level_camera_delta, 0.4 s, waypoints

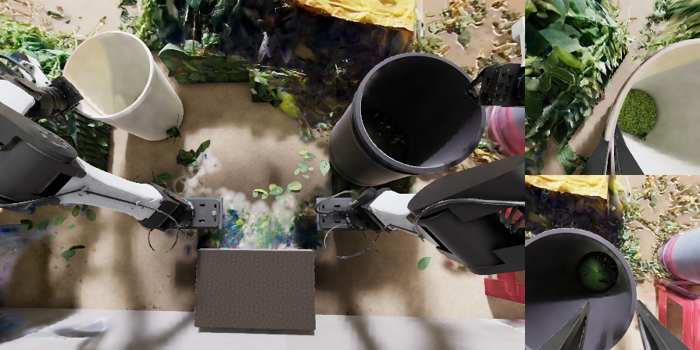R 413 472 237, 3 92 39, 100 -1 -6, 60. L -546 613 314, -23 84 48, 83 -9 54, 6. Camera 864, -5 99 15, 100 5 0

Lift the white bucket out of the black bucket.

R522517499501497501497 L518529495497507494521
